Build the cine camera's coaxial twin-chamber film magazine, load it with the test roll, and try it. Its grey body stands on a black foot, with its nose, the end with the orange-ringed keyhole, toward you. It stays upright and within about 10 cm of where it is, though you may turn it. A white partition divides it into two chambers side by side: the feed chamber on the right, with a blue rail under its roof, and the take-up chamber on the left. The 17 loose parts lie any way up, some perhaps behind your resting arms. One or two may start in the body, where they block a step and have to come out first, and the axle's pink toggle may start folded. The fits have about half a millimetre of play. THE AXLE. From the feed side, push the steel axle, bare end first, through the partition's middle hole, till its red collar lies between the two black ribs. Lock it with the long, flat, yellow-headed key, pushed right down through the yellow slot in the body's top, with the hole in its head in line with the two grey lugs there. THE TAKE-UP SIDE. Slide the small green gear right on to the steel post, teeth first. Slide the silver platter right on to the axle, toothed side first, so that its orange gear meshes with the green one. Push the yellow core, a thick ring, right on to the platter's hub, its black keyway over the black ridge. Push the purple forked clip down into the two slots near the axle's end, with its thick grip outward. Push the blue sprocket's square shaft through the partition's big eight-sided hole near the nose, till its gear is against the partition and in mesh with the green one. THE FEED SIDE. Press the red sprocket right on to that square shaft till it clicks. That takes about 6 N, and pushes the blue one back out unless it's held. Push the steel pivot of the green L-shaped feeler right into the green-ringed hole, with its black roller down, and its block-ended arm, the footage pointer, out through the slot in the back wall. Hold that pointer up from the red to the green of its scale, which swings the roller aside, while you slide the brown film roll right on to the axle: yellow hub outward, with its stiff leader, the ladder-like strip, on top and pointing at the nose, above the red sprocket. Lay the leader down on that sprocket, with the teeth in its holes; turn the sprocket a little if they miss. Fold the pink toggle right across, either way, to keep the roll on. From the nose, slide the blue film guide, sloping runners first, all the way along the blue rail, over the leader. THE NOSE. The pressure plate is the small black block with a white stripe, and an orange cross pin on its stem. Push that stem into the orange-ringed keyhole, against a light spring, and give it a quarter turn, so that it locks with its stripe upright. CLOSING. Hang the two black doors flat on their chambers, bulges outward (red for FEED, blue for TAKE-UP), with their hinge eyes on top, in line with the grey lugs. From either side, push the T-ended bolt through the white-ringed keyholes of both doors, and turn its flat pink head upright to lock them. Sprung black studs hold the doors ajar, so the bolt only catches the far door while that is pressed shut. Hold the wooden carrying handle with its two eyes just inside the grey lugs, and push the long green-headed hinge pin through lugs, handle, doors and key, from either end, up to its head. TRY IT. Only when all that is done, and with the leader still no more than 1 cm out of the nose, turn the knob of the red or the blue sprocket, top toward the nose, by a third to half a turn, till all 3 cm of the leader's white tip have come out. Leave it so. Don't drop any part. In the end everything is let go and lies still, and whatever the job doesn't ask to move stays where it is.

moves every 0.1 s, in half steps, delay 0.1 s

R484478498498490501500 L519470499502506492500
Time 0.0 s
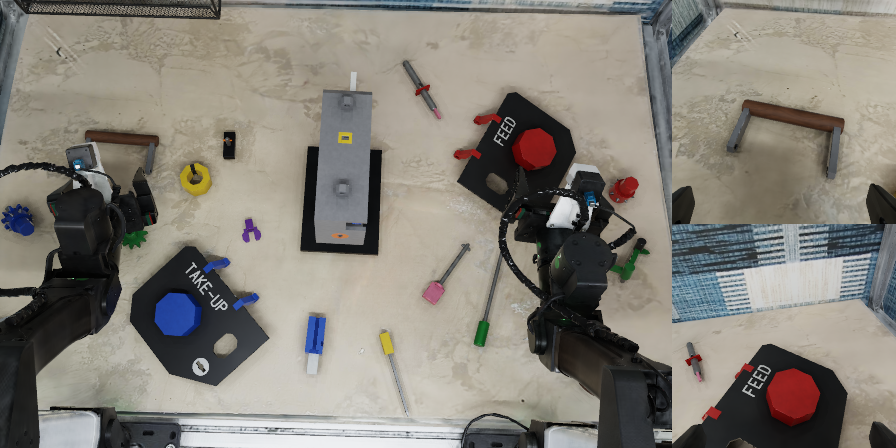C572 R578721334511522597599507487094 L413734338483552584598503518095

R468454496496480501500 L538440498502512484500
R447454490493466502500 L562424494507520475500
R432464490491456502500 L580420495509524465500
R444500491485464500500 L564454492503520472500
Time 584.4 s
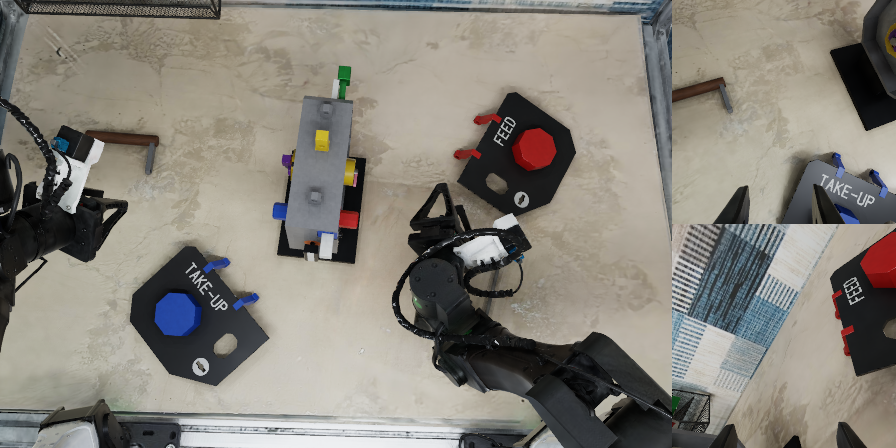C572 R540723327518521596552581473058 L427702317537576554589487457033

R558496547484490475500
R566494549482490474500
R563494544480486474500
R563494542480486474500
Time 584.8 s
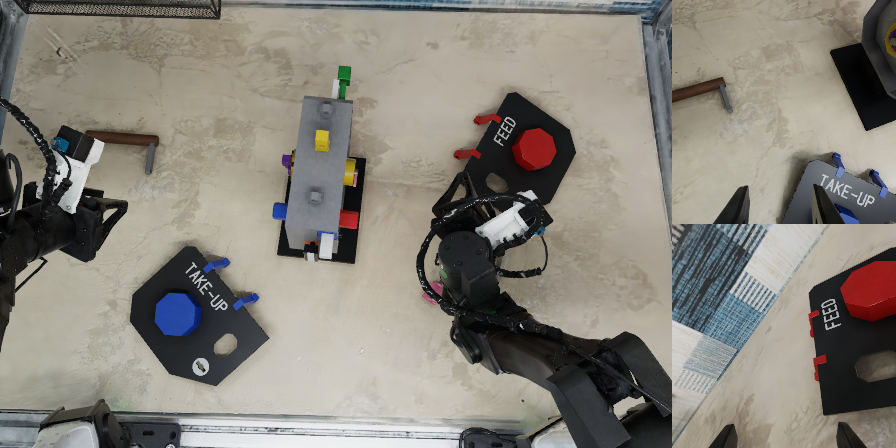C572 R553726334520532593563569463058 L427702317537576554589487457033

R567496537478484475500
R568498533475484477500
R571496529475482479500
R571496527474482481528
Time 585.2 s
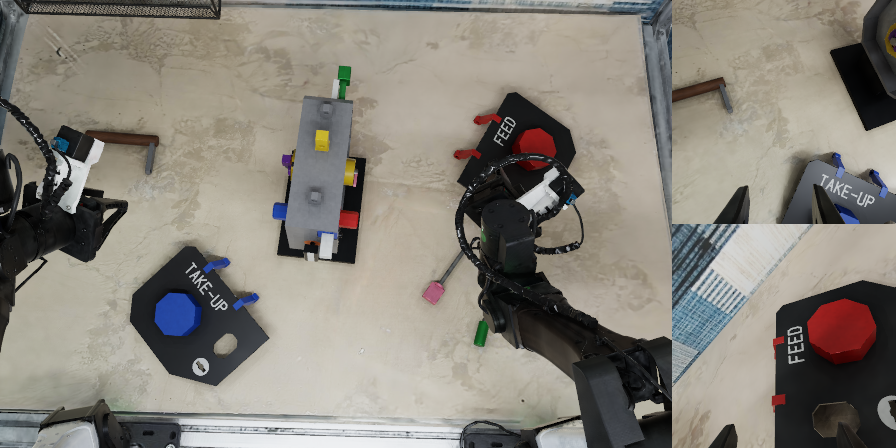C572 R566729339521544587570555455058 L427702317537576554589487457033

R572496524472480482528
R563496521473482485515
R566500516470480488500
R569508512465480491500
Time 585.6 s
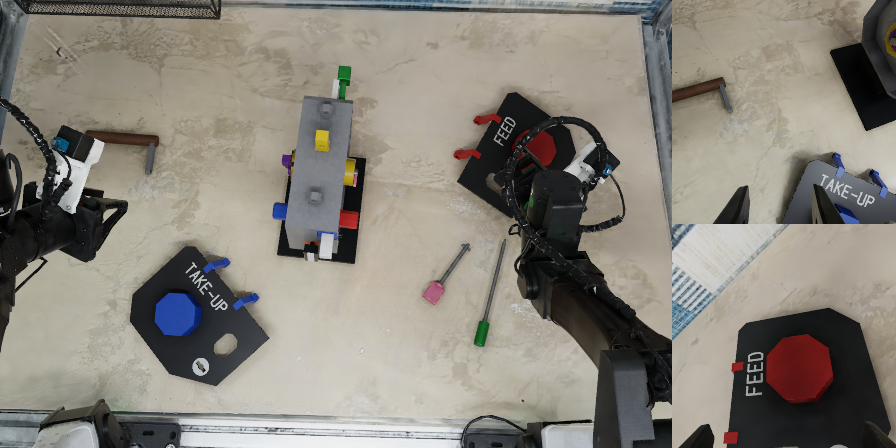C572 R578729342520555581576543451085 L427702317537576554589487457033

R562514506467482491500
R563516498462480496500
R565518490459478499500
R552510493467480501500
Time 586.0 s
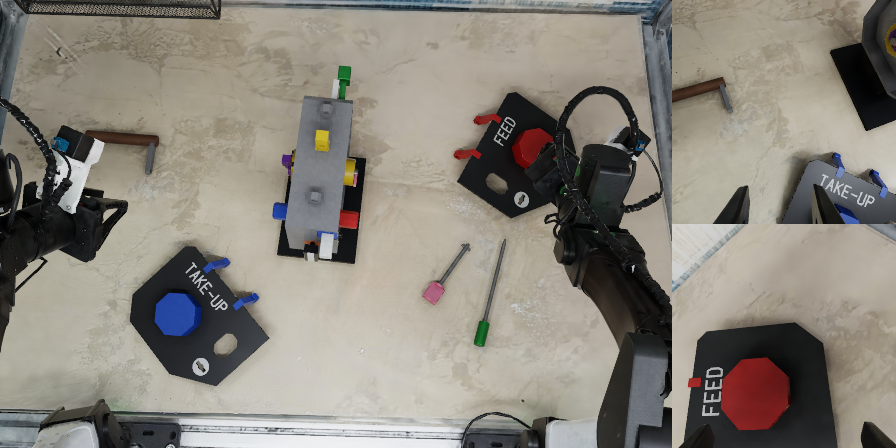C572 R590731343517570570579533448085 L427702317537576554589487457033

R540506490465480505500
R518506486460478512500
R477502500468480510500
R447500506480486507500
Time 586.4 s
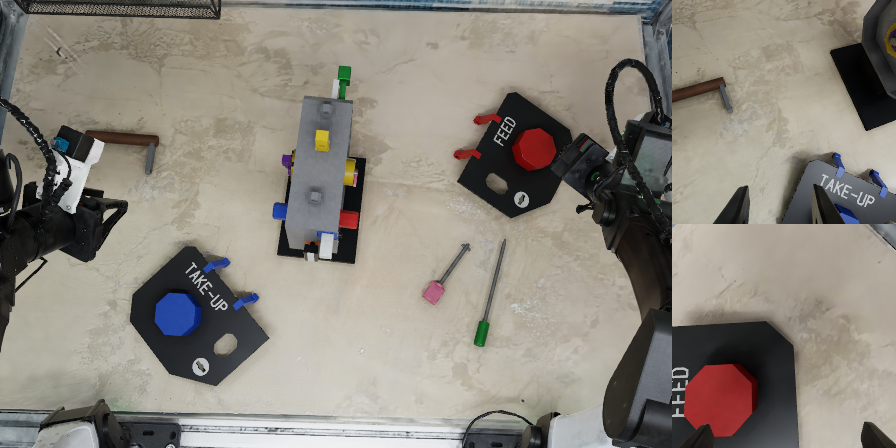C572 R597731344510581558581526448085 L427702317537576554589487457033

R429506504486490505500
R431506510493494502500
R455504521
R478504527504506499500
